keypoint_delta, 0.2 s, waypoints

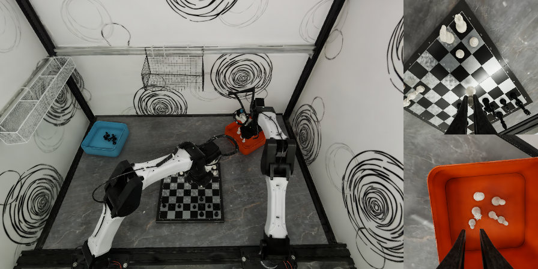R 228 836 692, -18 94 29, 86 1 51, 23. L 0 825 423, 10 99 12, 77 -1 -64, 10. Camera 896, 0 77 64, 100 0 0

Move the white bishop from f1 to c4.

R501515499496499497504499501 L500503502497500505504500499
